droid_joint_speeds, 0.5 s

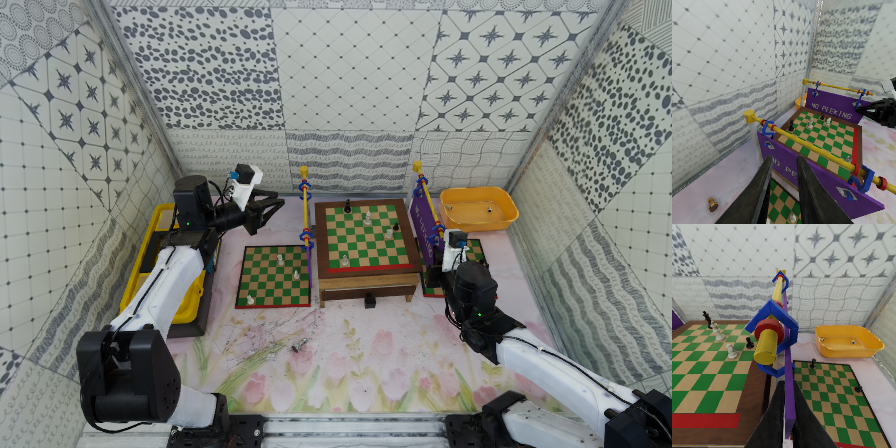R joints 25 62 29 20 20 5, 353 -204 220, 97 8 -25, 8 -100 0, 5. L joints 0 84 68 -1 52 16, 422 183 324, 59 -79 -18, -80 -60 0, 24. Camera -99 49 879, 63 -1 -78, 0 -100 1

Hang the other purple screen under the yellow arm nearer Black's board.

[0.04, 0.03, -0.01, 0.04, 0.04, 0.01, 1.00, 0.00, 0.00, 0.00, 0.00, 0.00, 0.00, 0.71]
